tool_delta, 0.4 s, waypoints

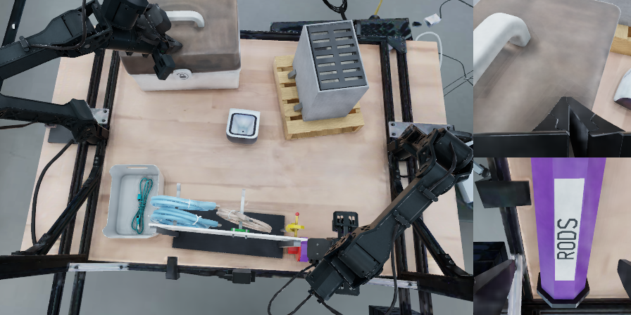R 263 849 -7, 23 97 -2, 8 1 100, 77. L -148 711 484, 67 67 32, 42 1 -91, 0. Camera 942, 0 96 27, 100 0 0

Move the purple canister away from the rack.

R520501556499501500501 L500500500
